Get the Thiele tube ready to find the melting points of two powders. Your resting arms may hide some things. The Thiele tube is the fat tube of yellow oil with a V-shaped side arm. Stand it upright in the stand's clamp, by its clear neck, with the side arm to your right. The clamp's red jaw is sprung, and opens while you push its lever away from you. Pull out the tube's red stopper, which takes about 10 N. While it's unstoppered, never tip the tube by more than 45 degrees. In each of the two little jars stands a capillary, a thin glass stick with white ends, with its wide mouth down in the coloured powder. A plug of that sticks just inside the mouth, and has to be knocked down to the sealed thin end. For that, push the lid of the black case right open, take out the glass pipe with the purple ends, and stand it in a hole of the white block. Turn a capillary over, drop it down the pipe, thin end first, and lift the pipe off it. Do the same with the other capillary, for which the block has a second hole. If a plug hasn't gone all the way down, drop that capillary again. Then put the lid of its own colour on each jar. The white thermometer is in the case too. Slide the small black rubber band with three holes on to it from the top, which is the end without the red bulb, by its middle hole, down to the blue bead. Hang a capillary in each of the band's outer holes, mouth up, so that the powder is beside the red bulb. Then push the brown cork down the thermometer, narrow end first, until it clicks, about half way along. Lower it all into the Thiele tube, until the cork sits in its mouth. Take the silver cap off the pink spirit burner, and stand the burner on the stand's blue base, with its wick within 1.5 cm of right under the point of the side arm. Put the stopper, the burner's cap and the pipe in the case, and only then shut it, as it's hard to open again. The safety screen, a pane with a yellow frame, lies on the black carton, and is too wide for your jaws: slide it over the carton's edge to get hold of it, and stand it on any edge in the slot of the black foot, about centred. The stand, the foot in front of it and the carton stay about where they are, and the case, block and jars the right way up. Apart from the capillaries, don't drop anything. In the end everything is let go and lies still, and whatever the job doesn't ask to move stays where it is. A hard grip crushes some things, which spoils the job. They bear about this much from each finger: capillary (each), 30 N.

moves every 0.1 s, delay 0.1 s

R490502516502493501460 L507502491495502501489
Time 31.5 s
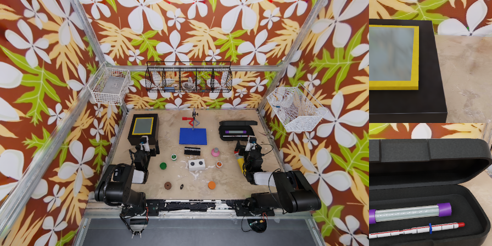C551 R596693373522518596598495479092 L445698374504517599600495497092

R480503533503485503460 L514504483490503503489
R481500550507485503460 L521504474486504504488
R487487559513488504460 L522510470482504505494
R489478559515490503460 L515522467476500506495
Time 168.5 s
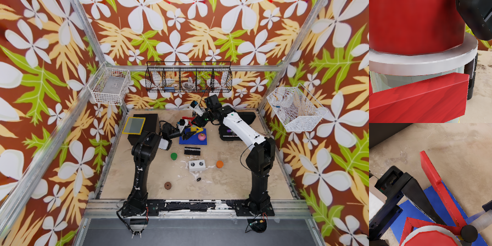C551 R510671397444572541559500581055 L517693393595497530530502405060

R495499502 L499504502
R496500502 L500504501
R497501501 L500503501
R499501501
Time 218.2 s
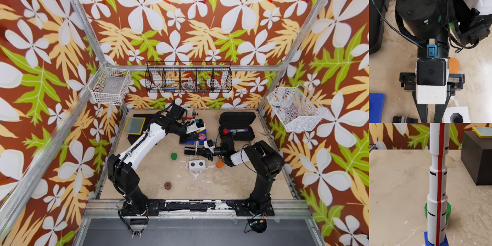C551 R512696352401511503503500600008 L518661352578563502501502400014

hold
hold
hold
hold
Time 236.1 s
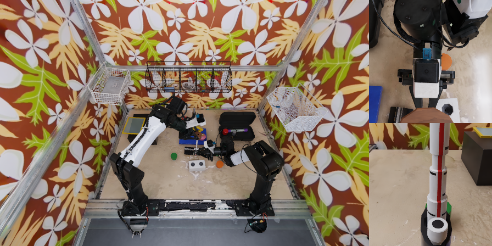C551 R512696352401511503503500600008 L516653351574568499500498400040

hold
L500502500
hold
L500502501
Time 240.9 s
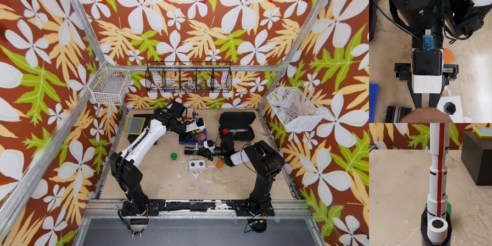C551 R512696352401511502502500600008 L515662351574567498499497400040

R500498501 L501521500
R500498502 L501524501
R500498502 L501526501
R500498502 L501526501
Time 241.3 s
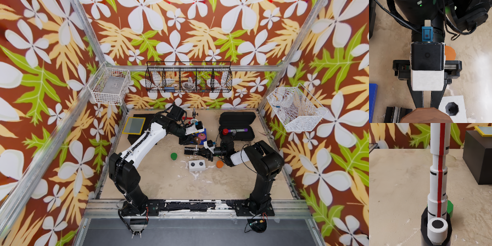C551 R512696352401511502502500600008 L515668351575567498499498400040

R500498502 L501525501499499502500
R500498502 L501524501
R500498502 L501521501
R500498501 L500520501
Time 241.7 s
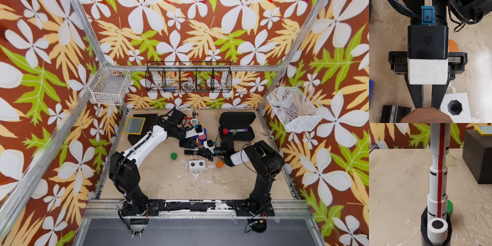C551 R512696352401511502503501600008 L515675352574567498499498400040

R500498501 L500518500
R500498501 L500518500
L500518500
L500517501
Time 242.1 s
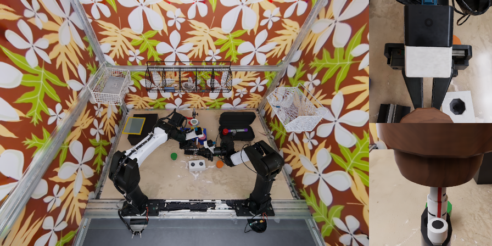C551 R512696352401511503503501600008 L516679352574567498499498400040

L500515500
L500511500
L500508500
L500507500
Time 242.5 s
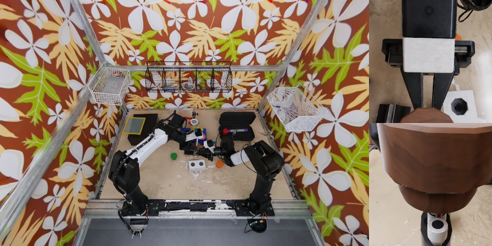C551 R512696352401511503503500600008 L516681352574567498499498400040

L500507500
L500507500
L500507500
L500506500
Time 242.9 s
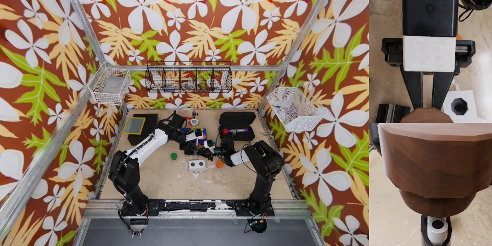C551 R512696352401511503503500600008 L516681352574567498500498400040

L500505500
L500504500
L500504500
L500503500
L500503500
L500503500
L499503500
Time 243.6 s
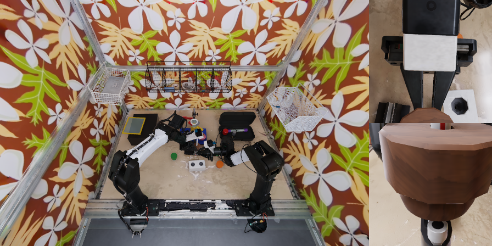C551 R512696352401511503503500600008 L516681352574567499501498400040

L499503500
L500503500
L500502500
L500502500
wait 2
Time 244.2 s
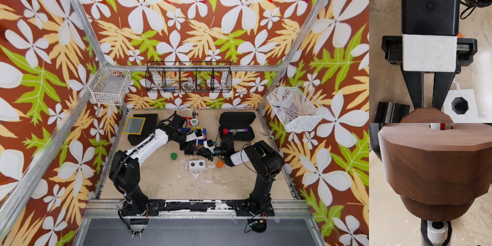C551 R512696352401511503503501600008 L516682352574568499501497400040

hold
R500498500501500500519
R500498500501500500519
R500498500501500500515
R501503498 L500492501502500498500
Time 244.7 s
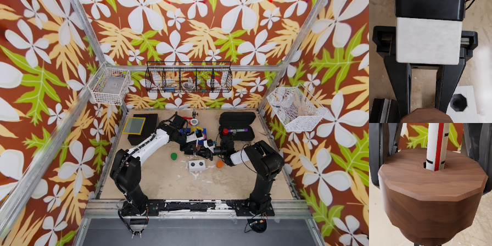C551 R512694353401510503503498600025 L515685351571570497501495400040

R501505497497500499500 L501488501503500496500
R501506497497500498500 L501488501503500496500
R501504493498497499500 L501488501503500496500
R501503489500495500500 L502488500503500497500
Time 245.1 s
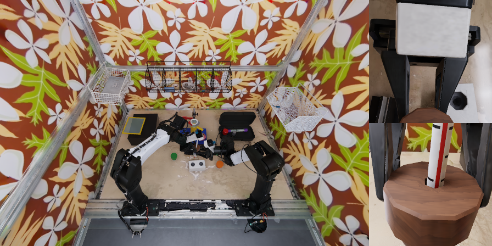C551 R512694353401510503502497600025 L515685351571570497501495400040

R516503494502497499500 L502489500503501497500
R531503500504501499500 L502492500502501497500
R540502515505508495500 L502496501
R541502528505514492500 L502498501
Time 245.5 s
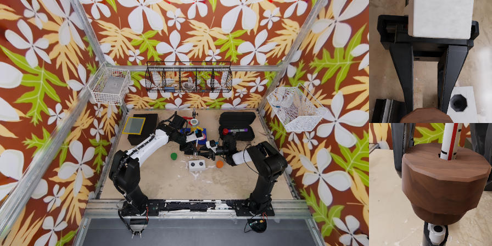C551 R520692355401511507506490599025 L516683351573568499500497400040

R533497541506518488493 L502486501
R528493553508521485493 L501474501
R531488564509524481500 L497464509498491502500
R536488568509525479500 L493461516495482504500
